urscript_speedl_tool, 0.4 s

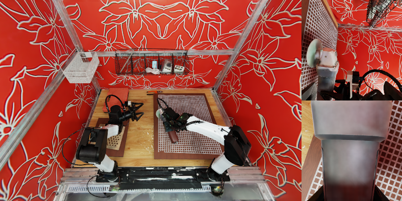R 122 772 418, -13 91 41, 96 0 29, 55. L -68 680 500, 87 7 49, 3 -100 8, 94. Camera 872, -1 76 65, 100 1 0

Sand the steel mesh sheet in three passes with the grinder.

speedl(in_tool([0.040, 0.115, 0.000, -0.10, 0.05, 0.05]), a=5) # right
rq_move(219) # right
speedl(in_tool([0.000, 0.000, 0.000, 0.00, 0.00, 0.00]), a=5) # left
rq_move(5) # left
